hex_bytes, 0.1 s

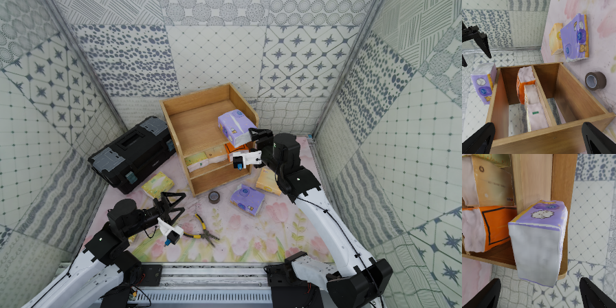R 78 511 472, -43 27 86, -12 -96 25, 80. L -177 655 300, 79 24 56, -20 97 -13, 90. Camera 881, 0 78 63, 100 0 0

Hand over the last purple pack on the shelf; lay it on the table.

7FD7D08147AA81F7FD00280080080080080080000D
